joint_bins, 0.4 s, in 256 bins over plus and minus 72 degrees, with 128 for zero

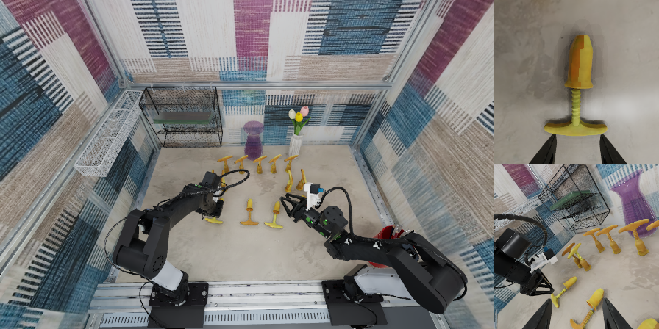R joints 31 74 12 62 -13 33, 284 -86 191, 71 71 -2, 58 -60 -55, 44. L joints -19 89 54 -40 -1 -6, 295 204 62, 22 -6 -97, -22 -97 1, 38. Camera -113 60 883, 63 0 -78, -1 -100 -1

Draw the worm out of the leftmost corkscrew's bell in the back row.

128 128 128 128 128 128 123 128 135 116 153 128 130 105
